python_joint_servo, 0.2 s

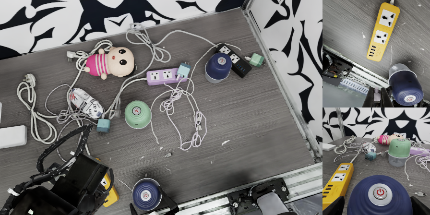R joints 102 111 52 -9 84 66, 96 48 99, 96 25 -12, 25 -97 3, 89. L joints -44 73 70 -86 0 -78, 139 174 179, 0 1 -100, 57 -82 -1, 10. Camera 147 -4 772, 30 -9 -95, -26 -96 1
right.servo_j([1.785, 1.944, 0.900, -0.152, 1.459, 1.154])
right.gripper.move(0.089)
left.servo_j([-0.771, 1.275, 1.227, -1.509, -0.007, -1.361])
left.gripper.move(0.010)

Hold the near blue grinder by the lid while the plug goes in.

right.servo_j([1.785, 1.944, 0.900, -0.149, 1.459, 1.154])
right.gripper.move(0.090)
left.gripper.move(0.000)
